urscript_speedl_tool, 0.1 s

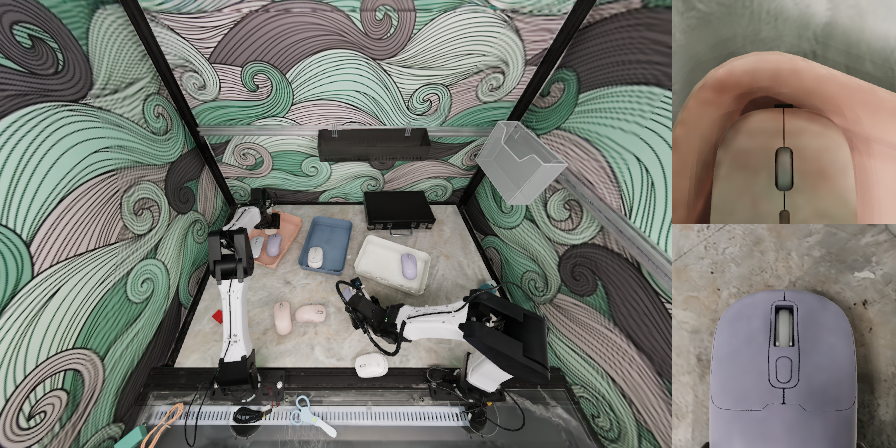R 73 775 284, -24 79 57, 92 0 40, 56. L -298 771 656, -1 87 48, 100 0 2, 64. Camera 796, 0 76 65, 100 0 0

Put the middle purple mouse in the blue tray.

speedl(in_tool([0.025, -0.010, -0.019, 0.00, 0.00, 0.00]), a=5) # right
rq_move(123) # right
speedl(in_tool([0.028, 0.002, -0.038, 0.01, 0.03, 0.00]), a=5) # left
rq_move(90) # left
